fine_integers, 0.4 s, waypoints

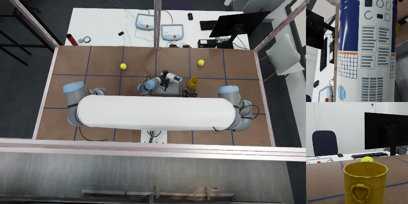R 438 -389 80, 93 -32 -18, -32 -95 0, 88. L 510 -124 222, 59 -55 -59, -64 13 -76, 72. Camera -176 5 1581, 29 1 -96, 2 -100 0
43801,-38858,8009,22328,-3696,18664,8760,50974,-12360,22240,-14456,21893,-12907,7199

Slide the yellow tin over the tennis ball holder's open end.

49671,-40778,5140,22270,-3765,18733,8750,50975,-12386,22273,-14456,21893,-12907,3216
